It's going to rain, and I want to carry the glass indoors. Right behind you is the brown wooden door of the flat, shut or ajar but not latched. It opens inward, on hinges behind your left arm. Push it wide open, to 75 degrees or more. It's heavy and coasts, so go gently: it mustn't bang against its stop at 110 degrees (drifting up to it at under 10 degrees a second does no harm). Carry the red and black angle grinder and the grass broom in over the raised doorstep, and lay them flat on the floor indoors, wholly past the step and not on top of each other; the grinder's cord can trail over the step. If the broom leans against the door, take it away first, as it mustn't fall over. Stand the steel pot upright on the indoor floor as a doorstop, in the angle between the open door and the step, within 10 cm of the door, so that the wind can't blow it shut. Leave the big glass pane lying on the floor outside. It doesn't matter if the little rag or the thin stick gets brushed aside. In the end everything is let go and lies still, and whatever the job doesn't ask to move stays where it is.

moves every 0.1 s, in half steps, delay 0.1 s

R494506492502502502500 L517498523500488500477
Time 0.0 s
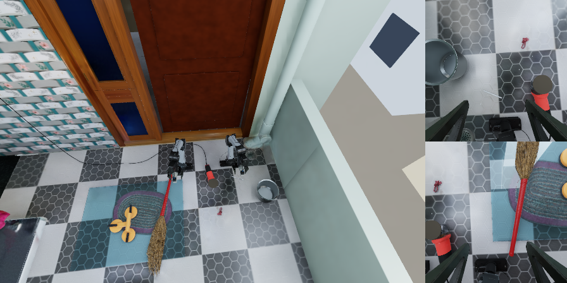C555 R426940451505589454400501490092 L577931462504586449400502496092

R490510486504502502500 L537496545500476500477
R487516478506504502493 L546492567498466500466
R483516473506504504493 L548484578494462498477
R479512473504506504493 L543484581494462496466
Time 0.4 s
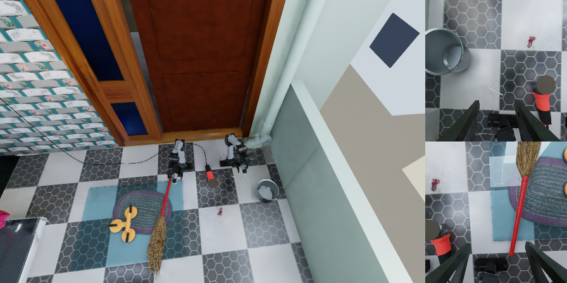C555 R425943449505591459400501491086 L583932470511587451402502482048

R477508473502506506500 L541488581496460496477
R477504471500506506495 L540492579498458496471
R477502471500506506500 L540494579498456496481
R475504471500506506495 L537496581498454494486
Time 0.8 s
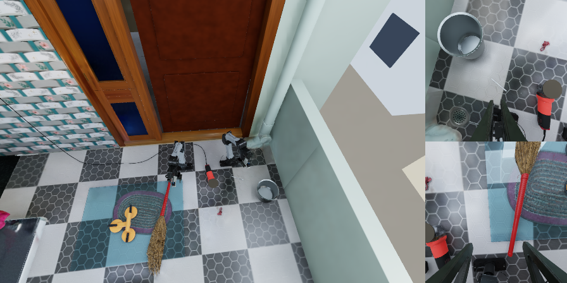C555 R423946446503592462400500492080 L589930482521586453407503463008

R475504471500506506500 L533496585498454494500
R475506471500506506495 L529496585498452494500
R475506471500506506500 L527496585498452492500
R473506471500506506495 L525498583500452492500
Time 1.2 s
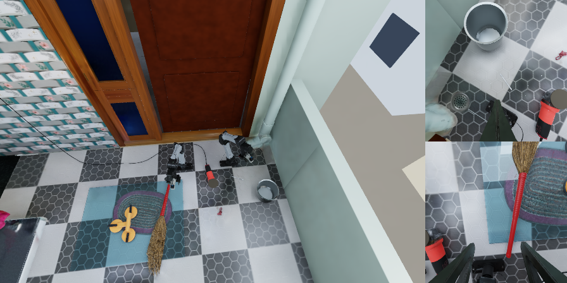C555 R421949442501594465400498494074 L595930496535585460420504440000

R473506471500506506500 L521500583500450492500
R473506471500506506495 L520500581502450494500
R475506471502506506500 L516500581502450494500
R475506471500506506495 L514502580502450492500
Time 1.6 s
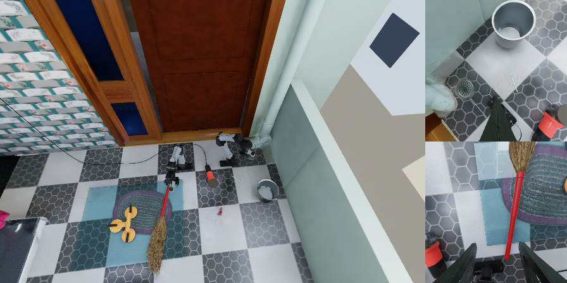C555 R418952439498595468400497496068 L598930509547583471440507420000

R475508471500506506500 L510502578504450492500
R473508471500506508495 L508500578504452492500
R473506471500506508500 L508498578504450492500
R473508471500508506500 L506500576504450492500
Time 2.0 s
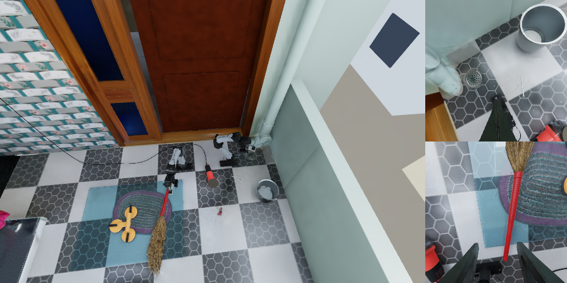C555 R416955436496596471400495497062 L599930522556582487464509407000

R473508471500508506500 L504500574504452492500
R473508471500508506500 L502496574506452490500
R473508471500506506500 L500494572506452490500
R471510471500506506500 L496494572506450490500
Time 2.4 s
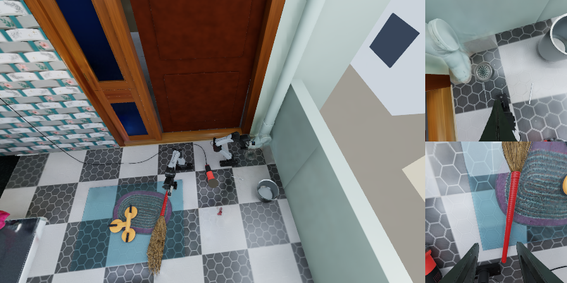C555 R414958432493596474400493499062 L599931534559581505491512401000

R471510471500506506500 L492494574506450490500
R473510471500506508500 L486494576508448490500
R473510471500506508500 L482494573508450490500
R473510473500506508500 L478492571508450490500
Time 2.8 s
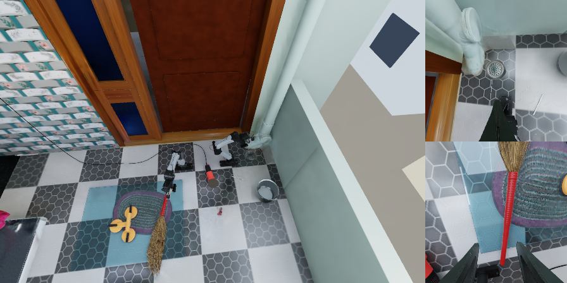C555 R411961429491597476400490500062 L597931547557578526523515404000

R473512473500508506500 L474490571508450490500
R471512473500508506500 L470490569508450490500
R471512471500508506500 L466490567510450492500
R471512471500506508500 L462490563510450492500
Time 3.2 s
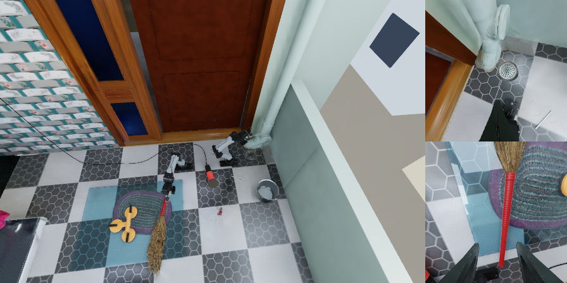C555 R409964426489597479401489502062 L593931557551576541546517413000

R471512471498506508500 L458488563510450490500
R471512473498506508500 L452486561512450490500
R471512473500506506500 L448486556512450490500
R471512473500506506500 L444486552512450490500
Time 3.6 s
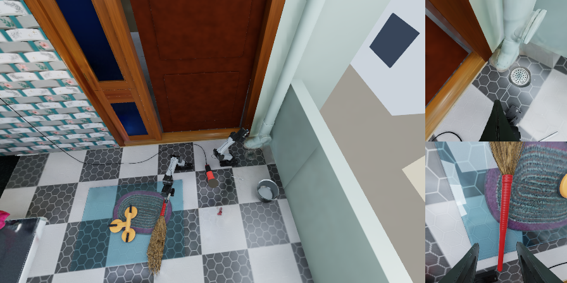C555 R406967423486597480401486503062 L586930566540572557568518429000

R471514473500506506500 L440486550512450490500
R473516475500506506500 L439484544514450492500
R473516475498506508500 L437482540514452492500
R473516475498506506500 L433482538514450492500
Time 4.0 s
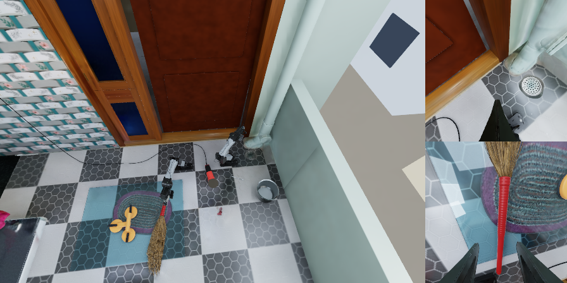C555 R404971420484597482401485504062 L577928573525568569585518451000

R473518479500508506500 L431482536514450490500
R473520479500506506500 L429482530516450493500
R473522479500506506500 L427480524516450493500
R475520481498506506500 L425480518516450493500
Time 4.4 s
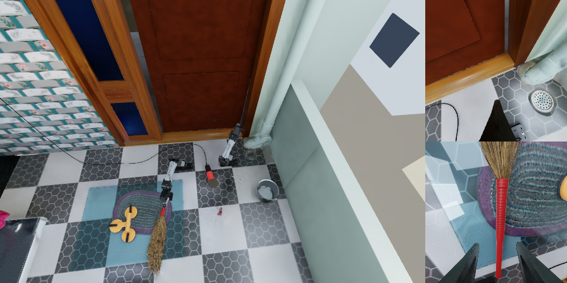C555 R401975417482597484402483506062 L565926579505562579597517480000

R475522481498506506500 L423478516518450493500
R476522485498504504500 L428480512518454495500
R480526491 L436482506516460494500
R482528497 L446484502512466496500
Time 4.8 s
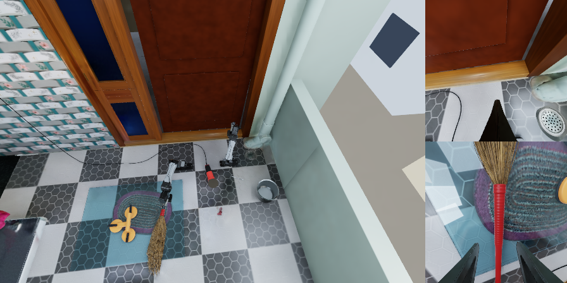C555 R399977414480596481402481507062 L555924581489556582599514504000

R486526502506502502500 L464486499510478496500
R488526504506502502500 L470486499510482498500
R488524502 L472486499510482498500
R486522502 L472488497510482498500
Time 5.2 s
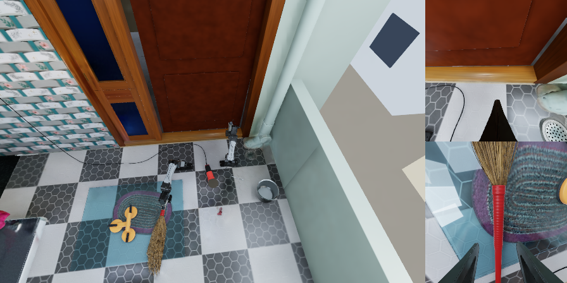C555 R399979413480596482402481508062 L549923581479554582598513516000

R486524504 L472488497510482498500
R486526504 L472488495510484498500
R488524504 L474486497508484498500
R488522504 L476488497508486498500
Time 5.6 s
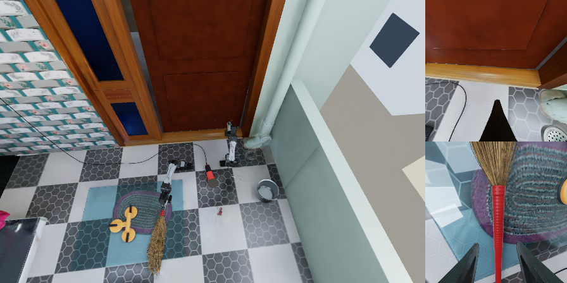C555 R398980413480596481402481508062 L546923581473552581596511524000

R488520504 L482488497508490498500
R488520504 L488490498508492500500
R488518504 L496492498506496500500
R488516504 L496492498506498500500
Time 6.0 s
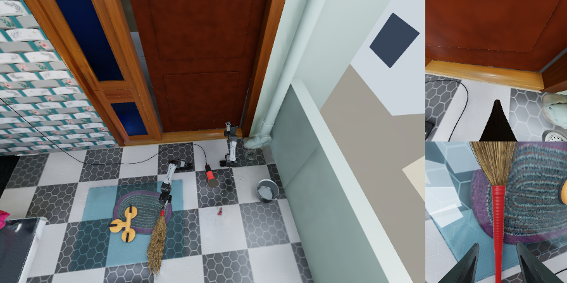C555 R398981413480596481402481508062 L543922580470551580595511529000

R490516506 L496490498506498500500
R490516504 L498490498
R490514504 L498492498
R494508502 L498494500
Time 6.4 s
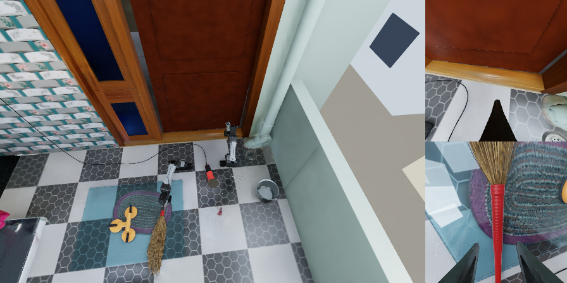C555 R397982413480596483402481508061 L543922580469550581595510530000

hold
hold
hold
hold
hold
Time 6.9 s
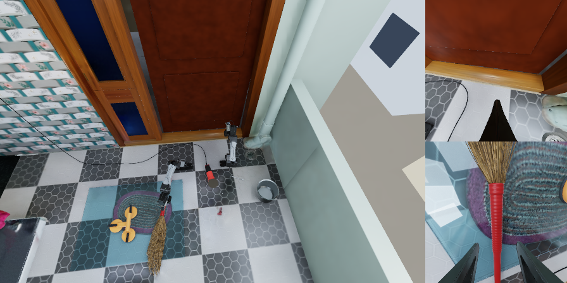C555 R397983414479596484402480508061 L543921580469549581595510530000

hold
hold
R494522496 L499506528506500502500
R488544492 L496514558510498502500
R488556496 L496530566506498504500
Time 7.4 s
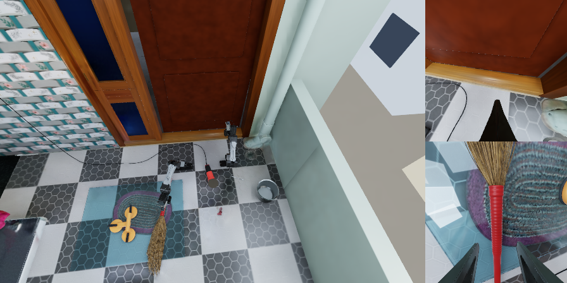C555 R396985412479596481402480509061 L543920584469543585595507531000

R488556500 L494540570504496506500
R490550498 L492544576506496506500
R492540498 L490542568504494508500
R492536498 L488546568502494508500
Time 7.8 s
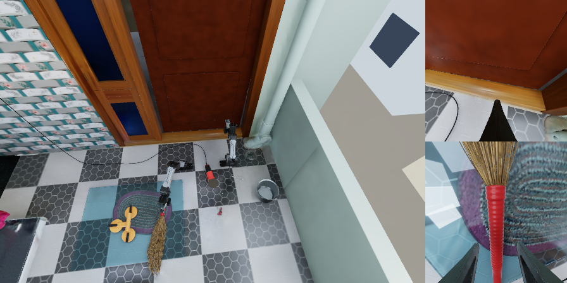C555 R394994411478596483402480509061 L543924597467535588594505533000

R494536498 L488544572506494508500
R494532498 L488544566504494508500
R496532500 L488550564504494508500
R496530500 L488550568508494508500
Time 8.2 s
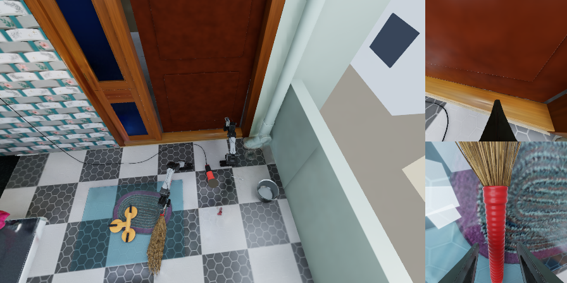C555 R393999411478596483402480508061 L542928610465526590593505535000

R496526500 L488548556506494508500
R496526500 L488554558504496508500
R496524500 L488552564508496508500
R498520500 L490548550504496506500
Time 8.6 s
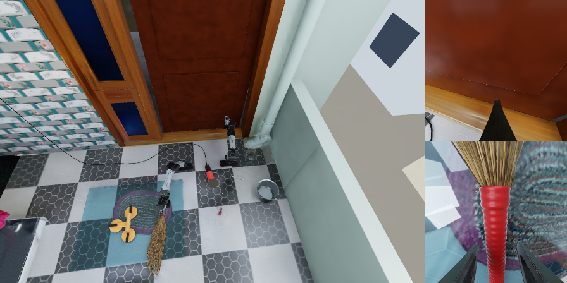C555 R392999410478596483403479508061 L541932620463515592593503537000

R500518500 L493556542498496506500
R500518500 L493544542504496506500
R500518500 L491546546506496506500
R498520500 L491556544504496506500
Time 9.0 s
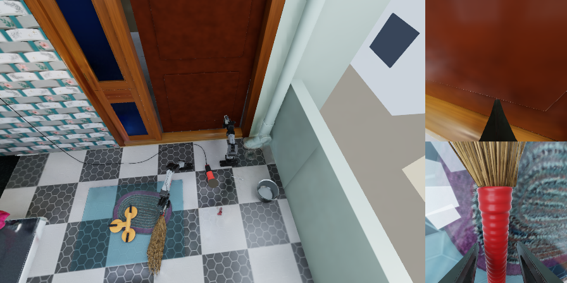C555 R391999410478596483403479508061 L540936628462506592592501538000

R500514500502502498460 L493550526498496506500
R500510502502500498460 L496538512492496504500
R500504502500500498460 L496524502492496504500
R500504502500500498464 L498516502
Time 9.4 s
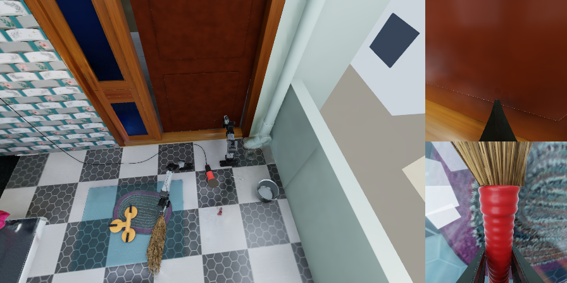C555 R391999410478596483402480508037 L540941632461503592592502539000

R500504502500502498464 L498516502
R500504502500502498464 L500516502
R500490502 L500514502
R502478502 L502510500
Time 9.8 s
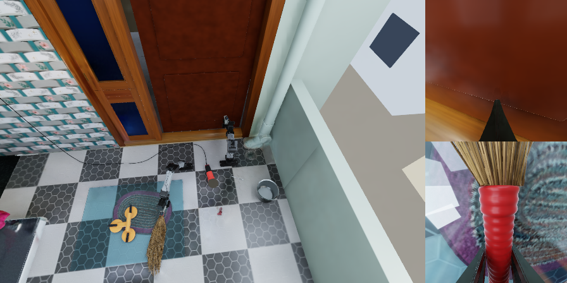C555 R391999410478596483402480508037 L539942632460504591591503540000

R500462500 L502506500
R500450496 L502504500
R498448494 L502504500
R498446488494500500490 L502504500
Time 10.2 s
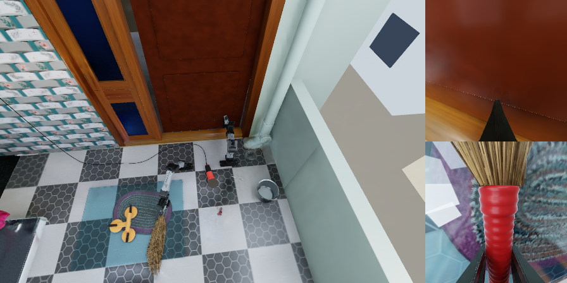C555 R391999411479597486402480508037 L539942633459505591591504541000

R498444486492500502490
R497442482490500502490
R499442482490500502490
R497440480488500502490
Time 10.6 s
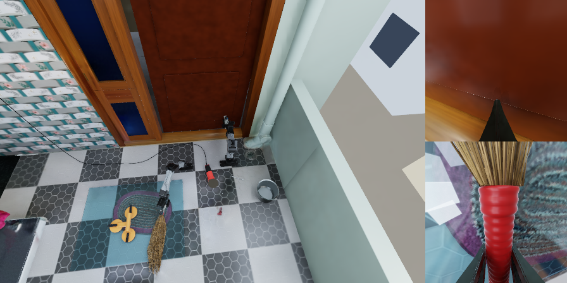C555 R391999412480597488402481508037 L539942632459505591591504541000

R497438480488500504490
R497440480488500504490
R497442480488500504490
R497446478486500504490
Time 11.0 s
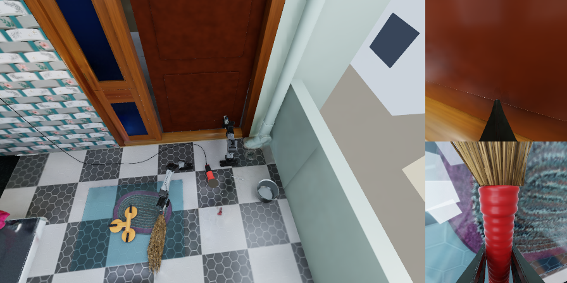C555 R391999413481598489402481507037 L539942632459505591591504541000

R497448478486500504490
R497448478486500504490
R497448478486500504490
R497454480488500504490
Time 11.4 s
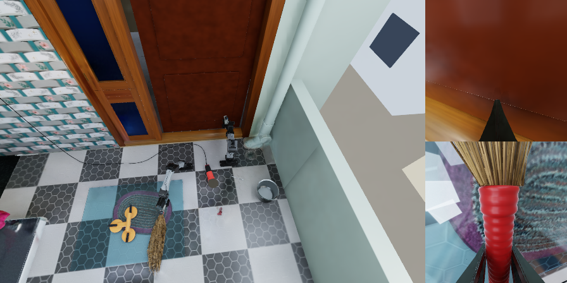C555 R391999412480597489402481507037 L539942632459505591591504541000

R498460486490500502490
R500468492492500502490
R500476494494500502490
R502482496
